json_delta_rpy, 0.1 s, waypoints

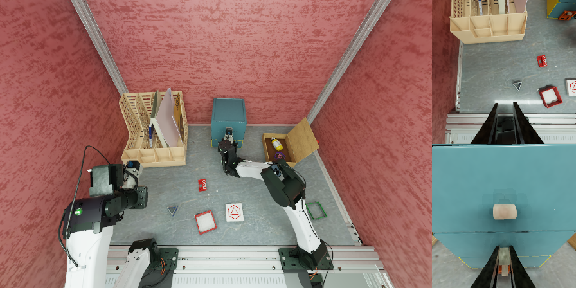R 550 -14 114, 98 -6 -18, -6 -100 0, 14. L 177 321 235, 50 0 -86, 0 -100 0, 26. Camera -47 59 799, 63 -1 -78, 0 -100 1

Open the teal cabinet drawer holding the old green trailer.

{"right": {"position": {"x": -55.7, "y": -3.7, "z": 3.1}, "rotation": {"roll": -0.1, "pitch": 0.0, "yaw": 0.7}, "grip": 0.07}, "left": {"position": {"x": -0.3, "y": -0.1, "z": 0.0}, "rotation": {"roll": 0.1, "pitch": 0.0, "yaw": -0.3}}}
